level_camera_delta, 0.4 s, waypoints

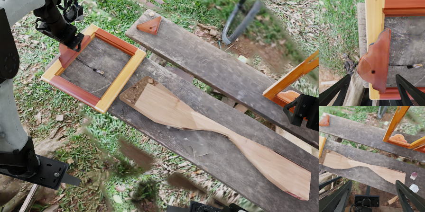R 428 397 180, 11 86 49, 97 1 -23, 94. L -234 644 514, 8 99 12, 88 -1 -47, 94. Camera 712, 15 90 40, 99 -17 0

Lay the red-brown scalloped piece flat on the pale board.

L500530500500498500500
